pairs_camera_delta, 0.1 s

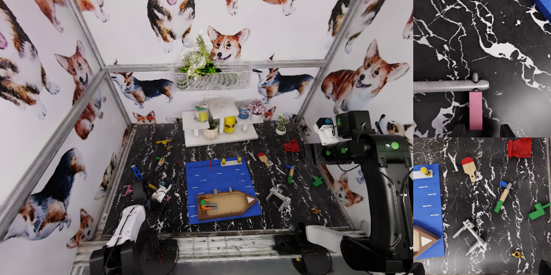R 381 64 628, -1 18 98, 100 -3 1, 90. L -202 316 848, 30 27 92, 86 33 -38, 31. Camera 863, -2 -66 -75

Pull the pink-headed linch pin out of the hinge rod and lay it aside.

L: position x=-1 y=-3 z=+10 rotation rx=+1.2 ry=-1.5 rz=+0.1 grip=-1
